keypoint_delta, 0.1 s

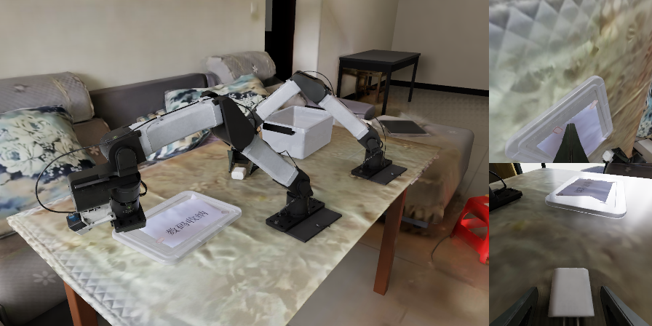R -15 534 1189, -24 42 -87, -97 -1 26, 72. L -278 470 728, -25 87 43, -44 -49 75, 0. Camera 553, 0 39 92, 100 0 0

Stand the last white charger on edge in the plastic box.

R500500500491500502509500498 L500500500500500500500500500
